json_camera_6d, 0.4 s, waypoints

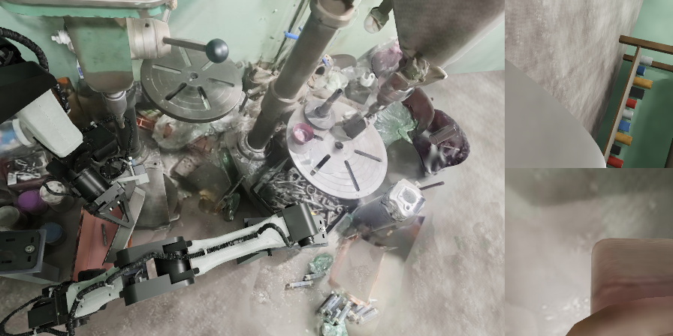R -435 320 861, -28 4 96, -2 -100 4, 4. L -280 124 682, 58 76 29, 63 -19 -75, 7. Camera 1100, 27 -40 -88
{"right": {"position": [-0.435, 0.320, 0.861], "rotation": [-0.960, 0.010, -0.279, -0.022, -0.999, 0.040], "gripper": 0.004}, "left": {"position": [-0.280, 0.124, 0.682], "rotation": [0.515, -0.618, 0.594, 0.634, -0.192, -0.749], "gripper": 0.007}}

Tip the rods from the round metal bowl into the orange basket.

{"right": {"position": [-0.421, 0.329, 0.882], "rotation": [-0.975, -0.003, -0.221, -0.011, -0.998, 0.058], "gripper": 0.000}, "left": {"position": [-0.300, 0.122, 0.671], "rotation": [0.532, -0.640, 0.555, 0.477, -0.315, -0.820], "gripper": 0.000}}
